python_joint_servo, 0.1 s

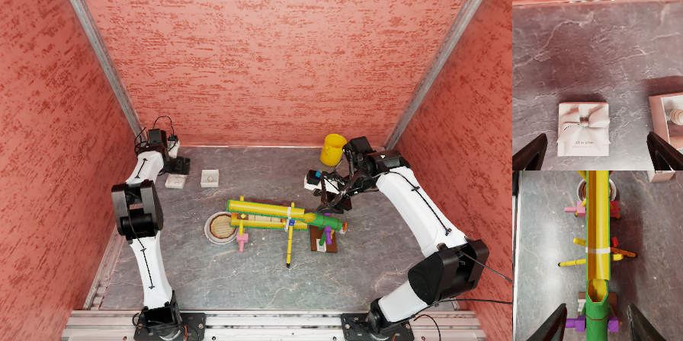R joints 14 92 92 -77 -34 -66, 291 -131 236, 6 58 -81, 100 -9 1, 53. L joints 10 128 108 -40 8 12, 545 377 85, 49 -5 -87, -8 -100 2, 94. Camera -116 61 883, 63 -1 -77, 0 -100 1
right.servo_j([0.253, 1.598, 1.613, -1.337, -0.594, -1.159])
right.gripper.move(0.053)
left.servo_j([0.171, 2.237, 1.877, -0.698, 0.138, 0.203])
left.gripper.move(0.094)

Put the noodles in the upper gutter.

right.gripper.move(0.054)
left.servo_j([0.075, 2.309, 2.136, -0.993, 0.063, 0.086])
left.gripper.move(0.089)
